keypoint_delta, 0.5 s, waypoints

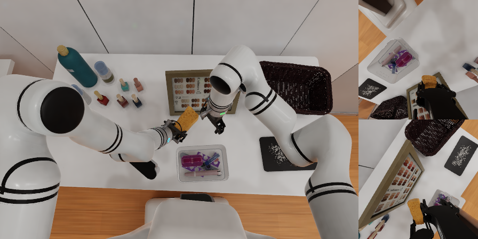R 86 684 210, 0 100 0, 56 0 -83, 61. L -26 734 201, 29 88 37, -78 -1 63, 39. Camera 850, -3 95 31, 100 3 0

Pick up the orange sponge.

R500500500498500504503500496 L565508499559501455490500496
